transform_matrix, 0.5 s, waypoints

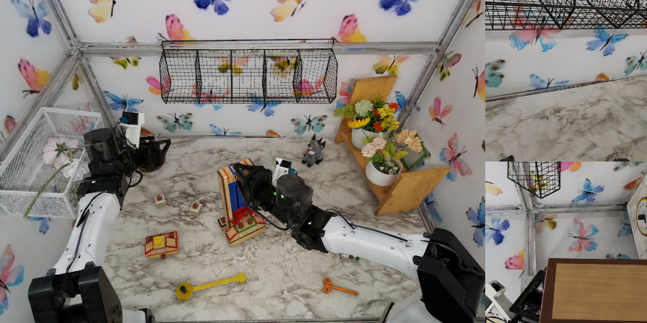R 342 71 282, 74 67 -8, -7 -4 -100, 42. L 434 289 305, 86 -42 -28, -38 -90 19, 53. Camera -120 62 867, 65 0 -76, -1 -100 0
right matrix: 0.671 -0.069 0.738 0.342 -0.741 -0.045 0.670 0.071 -0.013 -0.997 -0.081 0.282; gripper: 0.042
left matrix: 0.334 -0.380 0.863 0.434 0.061 -0.904 -0.422 0.289 0.940 0.194 -0.279 0.305; gripper: 0.053

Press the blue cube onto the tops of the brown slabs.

right matrix: 0.297 -0.011 0.955 0.375 -0.955 0.007 0.298 0.078 -0.010 -1.000 -0.008 0.297; gripper: 0.027
left matrix: 0.334 -0.379 0.863 0.434 0.060 -0.905 -0.421 0.289 0.941 0.193 -0.280 0.305; gripper: 0.054
